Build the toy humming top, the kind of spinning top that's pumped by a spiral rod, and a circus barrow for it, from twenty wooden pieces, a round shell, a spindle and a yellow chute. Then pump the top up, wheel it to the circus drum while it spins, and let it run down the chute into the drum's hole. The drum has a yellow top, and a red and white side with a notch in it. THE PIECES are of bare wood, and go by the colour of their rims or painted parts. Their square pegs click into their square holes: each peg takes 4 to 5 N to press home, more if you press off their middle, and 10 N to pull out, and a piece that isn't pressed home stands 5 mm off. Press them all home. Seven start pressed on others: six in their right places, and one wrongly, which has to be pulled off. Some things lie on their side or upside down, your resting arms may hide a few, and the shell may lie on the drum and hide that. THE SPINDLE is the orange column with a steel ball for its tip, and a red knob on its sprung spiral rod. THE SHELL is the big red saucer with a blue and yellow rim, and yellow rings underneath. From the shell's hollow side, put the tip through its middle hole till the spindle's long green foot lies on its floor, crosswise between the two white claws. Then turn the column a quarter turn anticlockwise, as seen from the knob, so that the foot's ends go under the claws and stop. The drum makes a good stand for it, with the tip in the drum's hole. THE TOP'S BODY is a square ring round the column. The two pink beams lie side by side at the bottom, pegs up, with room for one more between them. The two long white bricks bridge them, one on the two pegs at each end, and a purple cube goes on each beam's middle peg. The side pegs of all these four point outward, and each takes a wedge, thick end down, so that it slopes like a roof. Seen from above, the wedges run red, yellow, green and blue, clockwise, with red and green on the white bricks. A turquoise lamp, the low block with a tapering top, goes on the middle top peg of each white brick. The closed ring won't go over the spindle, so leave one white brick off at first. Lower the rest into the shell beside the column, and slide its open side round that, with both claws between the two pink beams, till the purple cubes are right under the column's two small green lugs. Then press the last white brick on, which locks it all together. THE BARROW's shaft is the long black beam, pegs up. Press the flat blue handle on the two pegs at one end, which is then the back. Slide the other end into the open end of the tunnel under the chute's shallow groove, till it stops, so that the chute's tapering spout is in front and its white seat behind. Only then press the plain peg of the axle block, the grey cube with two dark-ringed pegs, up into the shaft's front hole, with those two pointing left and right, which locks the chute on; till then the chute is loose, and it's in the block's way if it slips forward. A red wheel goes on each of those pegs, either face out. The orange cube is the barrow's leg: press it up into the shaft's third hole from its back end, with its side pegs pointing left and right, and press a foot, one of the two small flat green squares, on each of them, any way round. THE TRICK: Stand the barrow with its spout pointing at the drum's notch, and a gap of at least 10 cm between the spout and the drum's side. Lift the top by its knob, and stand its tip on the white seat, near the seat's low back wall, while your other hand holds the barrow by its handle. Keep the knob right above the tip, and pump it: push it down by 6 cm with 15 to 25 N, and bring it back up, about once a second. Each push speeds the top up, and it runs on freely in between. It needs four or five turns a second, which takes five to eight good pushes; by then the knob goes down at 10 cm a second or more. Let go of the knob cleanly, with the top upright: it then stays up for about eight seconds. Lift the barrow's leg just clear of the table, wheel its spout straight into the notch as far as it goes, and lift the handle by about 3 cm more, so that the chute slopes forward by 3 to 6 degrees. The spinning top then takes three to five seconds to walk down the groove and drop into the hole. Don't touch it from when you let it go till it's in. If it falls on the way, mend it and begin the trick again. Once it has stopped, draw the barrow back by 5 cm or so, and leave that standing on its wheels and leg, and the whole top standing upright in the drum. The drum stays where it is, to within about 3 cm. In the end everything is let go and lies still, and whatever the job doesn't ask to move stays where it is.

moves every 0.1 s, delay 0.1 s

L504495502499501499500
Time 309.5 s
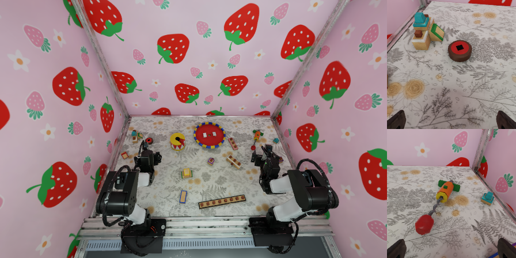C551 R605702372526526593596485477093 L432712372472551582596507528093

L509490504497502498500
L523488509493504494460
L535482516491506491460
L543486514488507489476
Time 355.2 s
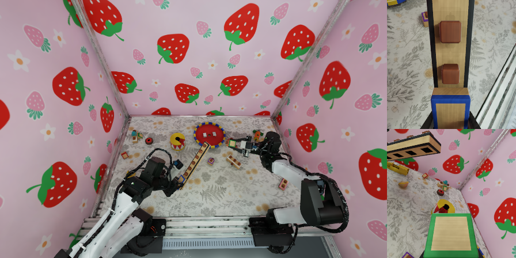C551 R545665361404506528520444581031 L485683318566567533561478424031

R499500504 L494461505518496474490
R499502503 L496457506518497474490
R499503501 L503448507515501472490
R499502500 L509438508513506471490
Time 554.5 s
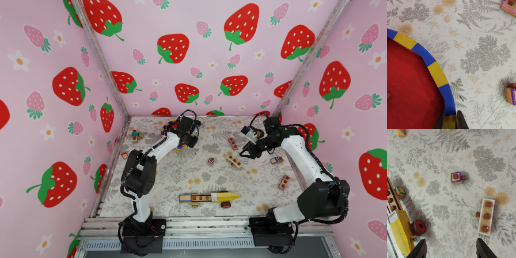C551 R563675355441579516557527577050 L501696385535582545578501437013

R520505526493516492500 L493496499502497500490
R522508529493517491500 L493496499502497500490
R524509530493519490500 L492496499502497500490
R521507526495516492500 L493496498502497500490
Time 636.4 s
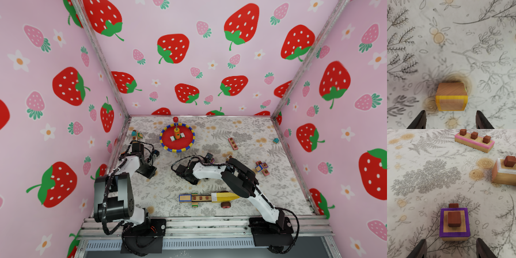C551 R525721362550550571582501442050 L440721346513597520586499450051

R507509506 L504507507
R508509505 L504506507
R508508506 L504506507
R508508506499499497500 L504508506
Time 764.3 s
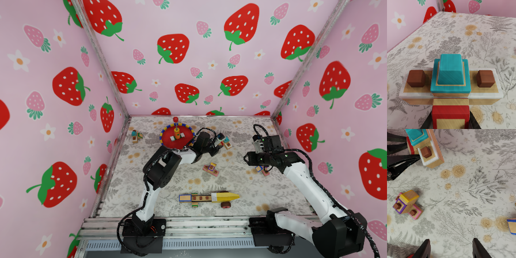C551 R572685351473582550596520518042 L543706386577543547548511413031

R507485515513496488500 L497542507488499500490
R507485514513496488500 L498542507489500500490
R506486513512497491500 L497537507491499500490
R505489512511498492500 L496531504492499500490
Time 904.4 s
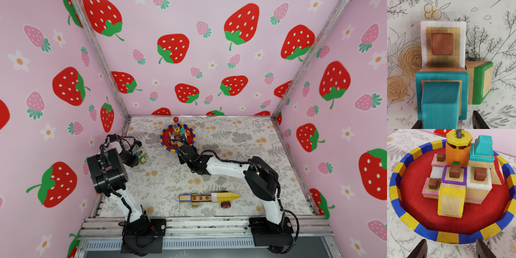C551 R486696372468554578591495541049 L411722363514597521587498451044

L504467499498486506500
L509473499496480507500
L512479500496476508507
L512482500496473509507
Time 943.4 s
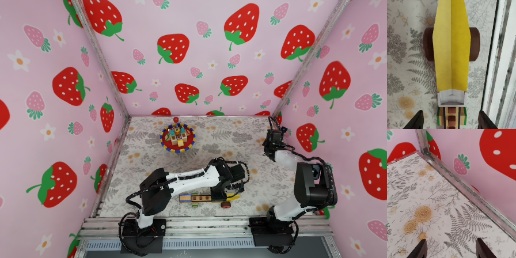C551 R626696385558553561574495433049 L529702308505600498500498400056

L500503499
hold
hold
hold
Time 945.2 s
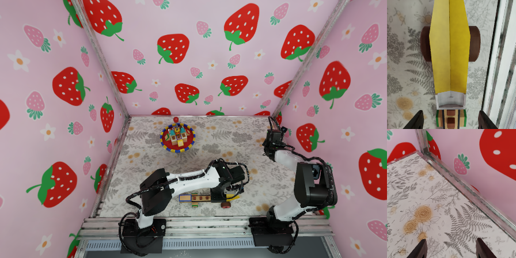C551 R626696385558553561574495433049 L529703308505600499500499400056

L503526501
L506526502
L508519503
L509514504502499497500
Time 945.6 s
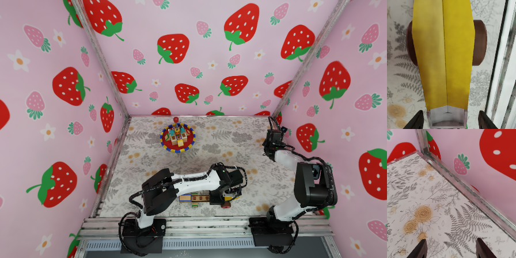C551 R626696385558553561574495433049 L528712307502600499500499400056

L508511503502499497500
L507512503
L505511502
L505509502
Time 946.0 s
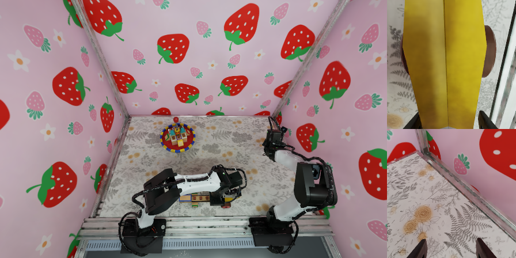C551 R626696385558553561574495433049 L529716308503600500501500400056

L505508502
L504508502
L504509502
L503507502
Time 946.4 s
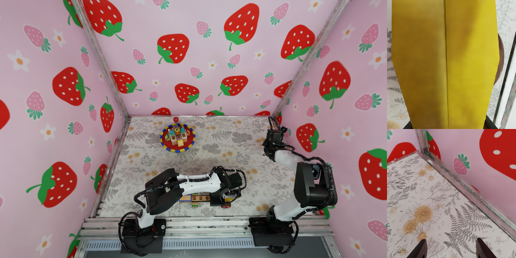C551 R626696385558553561574495433049 L529718308504600500501500400056

L504504502
L503501502
L503500501
L502500501
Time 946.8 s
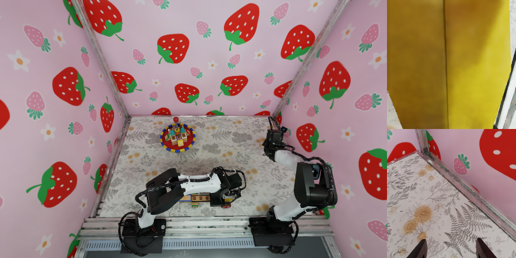C551 R626696385558553561574495433049 L530719308504600500501500400056

L502500501
hold
hold
L501500500500500500460
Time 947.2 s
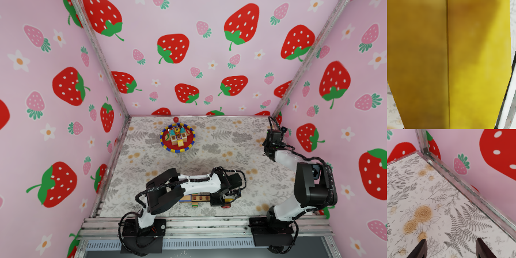C551 R626696385558553561574495433049 L530719308505600500501500400056

L500500500500500500460
L500500500500500500463
L500500500500500500463
L500500500500500500463
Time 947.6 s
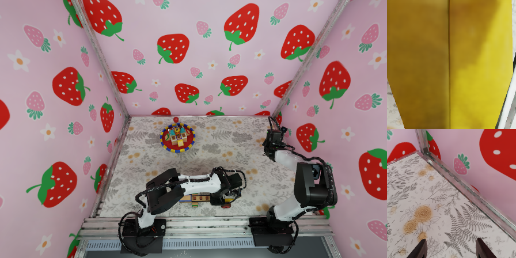C551 R626696385558553561574495433049 L530719308505600500501500400038

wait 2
L500493500
L500485500
L500480500
L500476500
L504476504500495499490
L507477508501491498490
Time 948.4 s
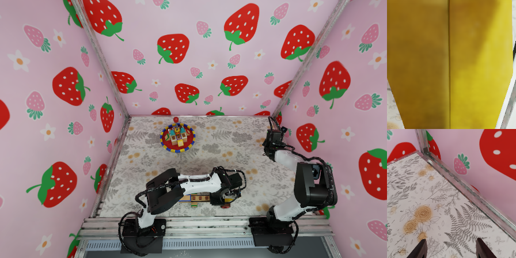C551 R626696385558553561574495433049 L529717308502600500502500400038

L509478513501484497490
L508481517500478498490
L507483519500474499490
L506484523499472499490
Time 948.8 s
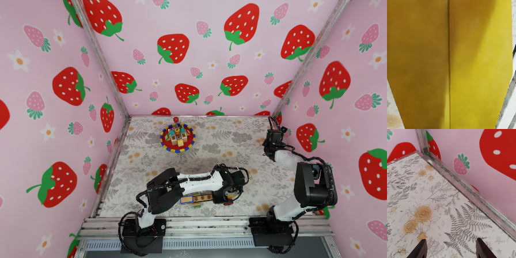C551 R626696385558553561574495433049 L533714310504600500517500402038

L505484523500471499490
L504483523500471499490
L504483522500470499490
L503483523499470499490
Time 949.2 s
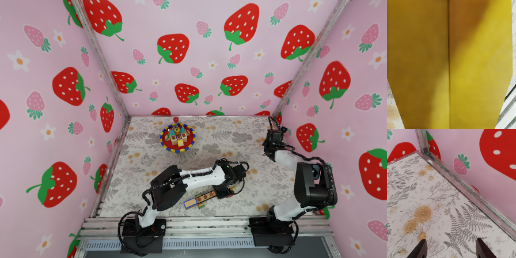C551 R626696385558553561574495433049 L535712316504600501543499410038

L502484523499470499490
L501484523499470499490
L500485522500470500490
L500485522500470500490
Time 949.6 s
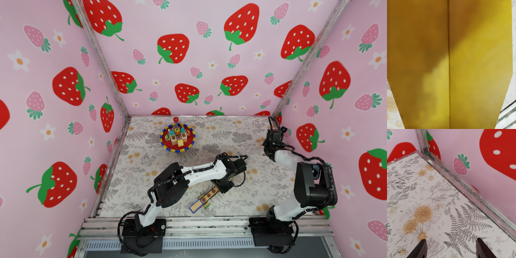C551 R626696385558553561574495433049 L536711322503600501566499425038

L500486522500470500490
L498486522500470499490
L497486523500470500490
L497486523500470500490
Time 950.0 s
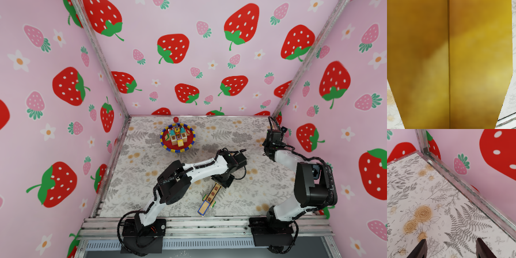C551 R626696385558553561574495433049 L537710327503600502582499443038

L497486523500470500490
L496487522500470499490
L494487521500470500490
L494487522500470500490
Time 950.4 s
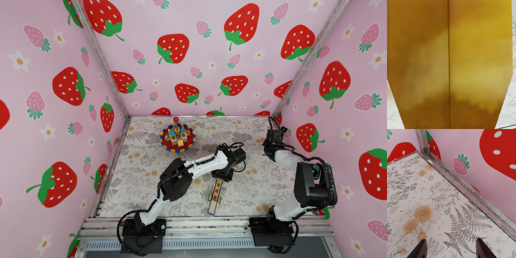C551 R626696385558553561574495433049 L537710334502600502596499471038

L494487523500471500490
L493487522500471500490
L492488522500470500490
L492488521501470500490
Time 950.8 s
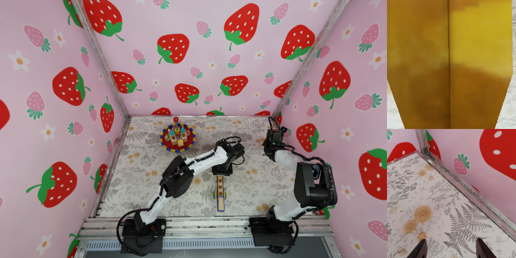C551 R626696385558553561574495433049 L537710340501600502600499498038

L491489521501470500490
L491489520501470500490
L491489521500470500490
L490489521500470500490
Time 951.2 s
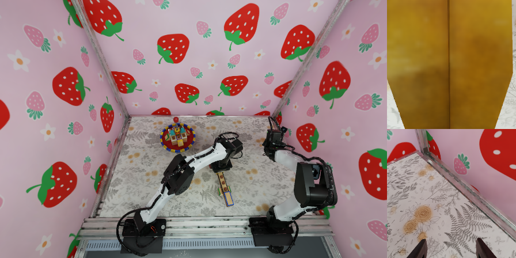C551 R626696385558553561574495433049 L537710344501600503597499523038

L489490521500470500490
L488491520501470500490
L487492519501470501490
L488492519501471500490
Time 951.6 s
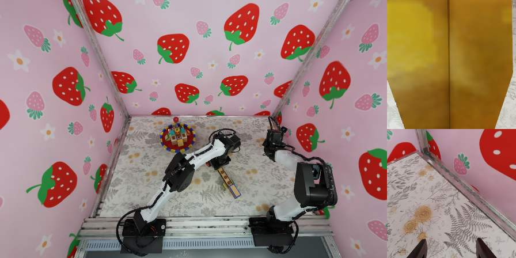C551 R626696385558553561574495433049 L535711351500600504586498552038

L490491515501478500490
L490492513500481500490
L491492512500483500490
L491493512501484500490
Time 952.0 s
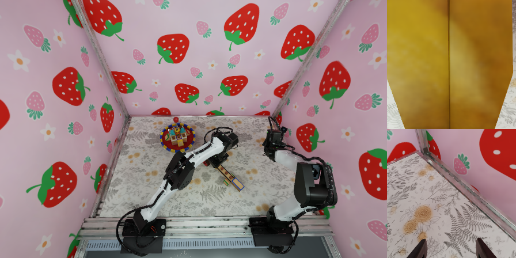C551 R626696385558553561574495433049 L534712355499600504574498567038

L491492510501487500490
L491493508501489500490
L492495508501491500490
L492497508500491500490
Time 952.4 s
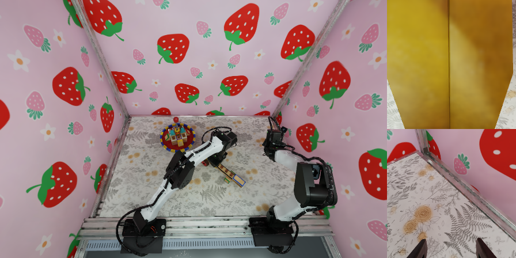C551 R626696384558553561574495433049 L533712356498600504567498575038

L492497507500493501490
L493497506500495501490
L494495505500497500490
L495491505
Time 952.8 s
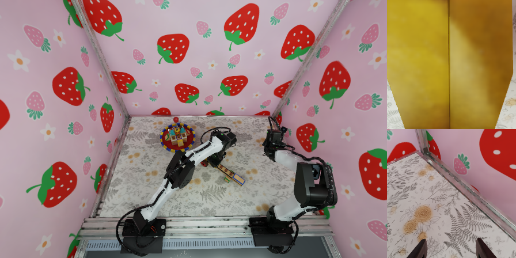C551 R626696384558553561574495433049 L532714356497600503563500577038

L495490505
L495490505
L496490505
L498490503
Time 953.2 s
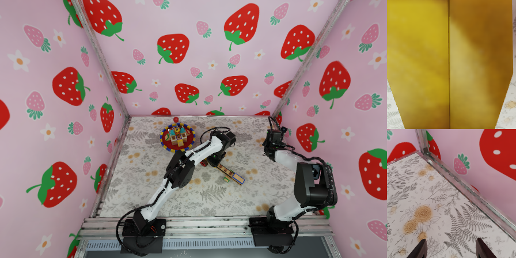C551 R626696384558553561574495433049 L531714358497600503562500578038

L500491501
L500492499
L500493499
L501494499
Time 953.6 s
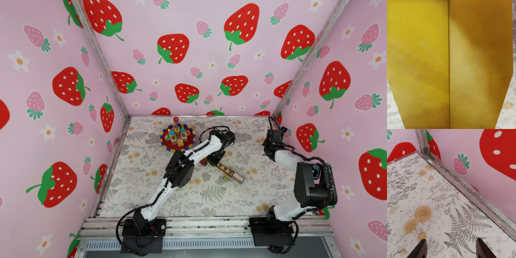C551 R626696384558553561574495433049 L531713358497600503562499579038

L500494499
L501495499
L501495500
L501495500
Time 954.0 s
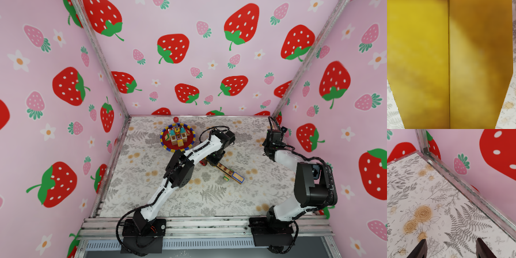C551 R626696384558553561574495433049 L531713358497600503562500579038

L501495500
L501496500
L501498500
hold
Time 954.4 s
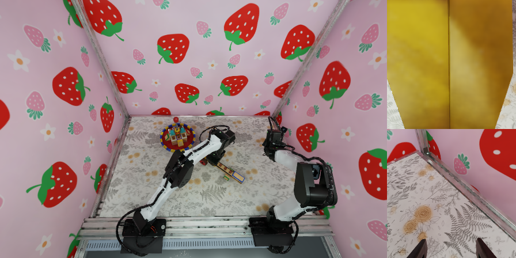C551 R626696384558553561574495433049 L531712358498600504562498579038

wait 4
L500502500
L500502500
L500502499
L500502499
L499508500500500501490
L498513500
L498516500501499502490
L497518499
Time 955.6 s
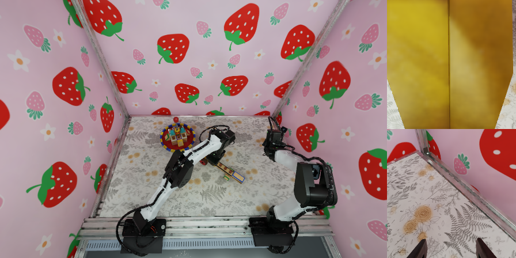C551 R626696384558553561574495433049 L531712358498600503562499579038

L498515501
L499514502
L499512502
L499512501
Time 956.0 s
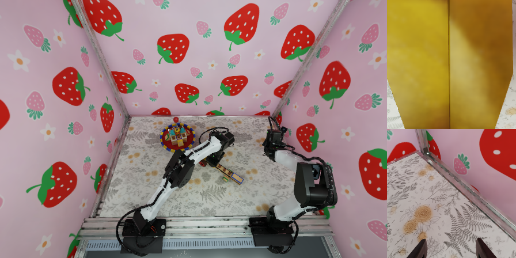C551 R626696384558553561574495433049 L530716358497600503561499579038

L498512501
L498509501
L498506501
L498504501
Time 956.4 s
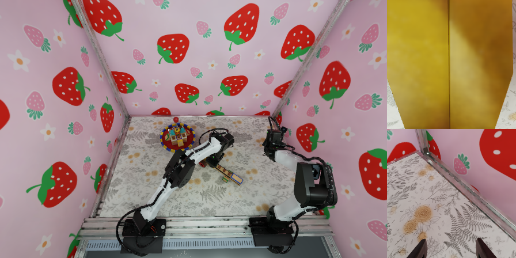C551 R626696384558553561574495433049 L530718358497600504561499579038

L498504500
L497504500
L498503500
hold
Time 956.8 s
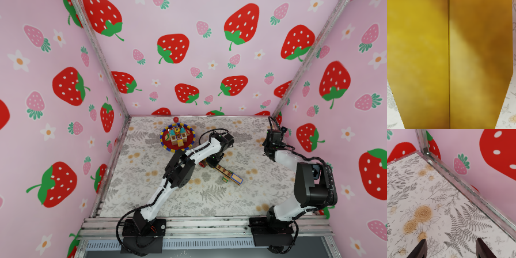C551 R626696384558553561574495433049 L530719358497600504561499579038

hold
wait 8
R496501497497496501500 L499501500500500501514
R493502494494492501500 L499501500500500500513
R487504488491486501500 L500501500500500500513
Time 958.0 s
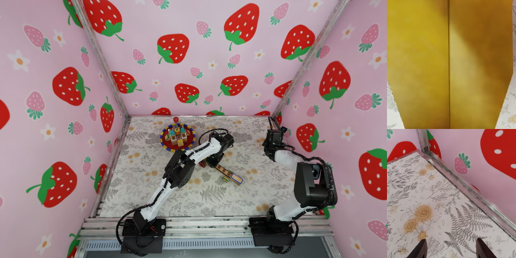C551 R625696384556555562576494436049 L530719358496600505561498579050

R484504483489482500500
R480507479487479500500 L502491498
R477509478486477501500 L502481498
R474512477486476501500 L503474498
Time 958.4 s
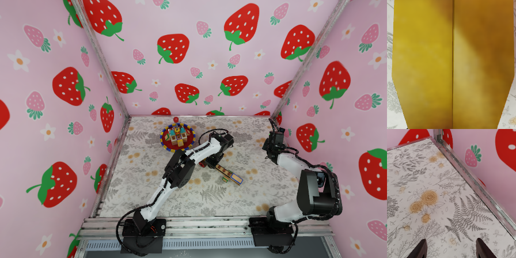C551 R620696379545561565586489451049 L529719358495600505561499579051

R473513475486475501500 L503470498
R472514473487474501500 L501464496500500499500
R471514472488473501500 L500459494500501499500
R471513472489474502500 L499453497504503498500
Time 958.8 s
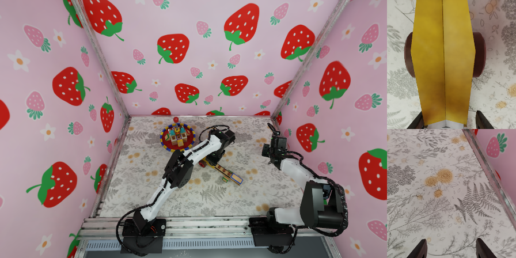C551 R612698371528569567596486474049 L531709360498600507561495579051

R470513473490474502500 L498451499507505497500
R476511479492480502500 L496461499507506499500
R475512477492479502500 L496466507511510501500
R472512474493477503500 L496471514515514503500
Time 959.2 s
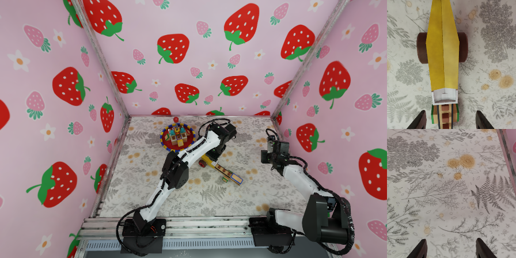C551 R606700365515573567599485494049 L530697360501599514562489578051

R468513468493474503500 L495472519519517505506
R466512466494473504500 L496470523522518506506
R464512465494472505500 L496468525523519507500
R463513464495471505500 L496468527524518508500
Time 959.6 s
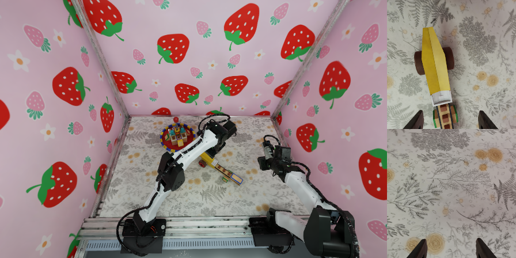C551 R597701356496576565597488520049 L527686365499595532573479565056

R462514463496471506500 L494468528524517510500
R461513462496471506500 L492466528525517511500
R461512462497471507500 L489464530526516512500
R460511461498471508500 L485462530526515513500
